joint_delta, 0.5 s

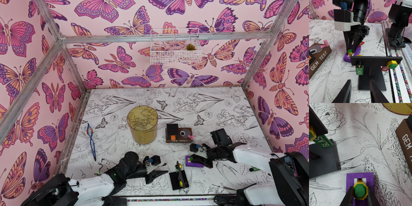R joints 18 80 27 -13 -40 -54, 202 -120 48, 9 71 -70, 99 -14 -1, 21. L joints -47 66 7 37 31 12, 136 31 116, 17 -93 -32, -98 -18 0, 29. Camera -117 66 887, 64 0 -77, -2 -100 -2

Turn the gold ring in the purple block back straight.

R480529478556454482494 L500500500500500500501
